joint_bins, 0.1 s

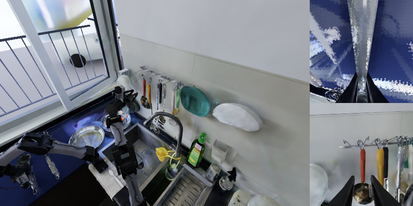R joints 66 111 102 55 64 -38, 333 138 495, 95 -9 29, -8 -99 -7, 39. L joints 150 135 107 -67 14 -117, -352 479 21, 20 16 -97, -98 6 -20, 17. Camera -95 -428 984, 57 52 -63, 67 -74 -1

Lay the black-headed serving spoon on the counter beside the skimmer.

128 128 128 128 128 128 104 128 128 129 127 128 128 0
